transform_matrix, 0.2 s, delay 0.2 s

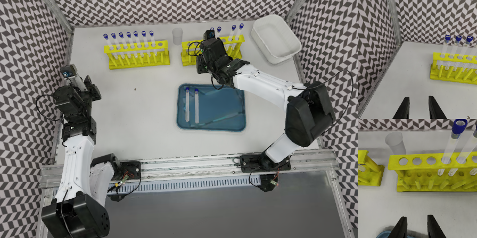R 423 -79 149, 72 12 -68, 11 -99 -6, 26. L 322 377 198, 92 18 -34, 19 -98 0, 25. Camera -46 52 836, 30 -2 -95, -6 -100 0
right matrix: 0.682 0.112 0.723 0.423 0.031 -0.992 0.124 -0.079 0.731 -0.062 -0.680 0.149; gripper: 0.026
left matrix: 0.330 0.190 0.925 0.322 0.067 -0.982 0.177 0.377 0.941 0.004 -0.337 0.198; gripper: 0.025

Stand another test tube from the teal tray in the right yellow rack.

right matrix: 0.989 -0.021 0.144 0.330 -0.031 -0.997 0.069 -0.060 0.142 -0.073 -0.987 0.106; gripper: 0.025
left matrix: 0.329 0.190 0.925 0.323 0.069 -0.982 0.177 0.377 0.942 0.005 -0.336 0.198
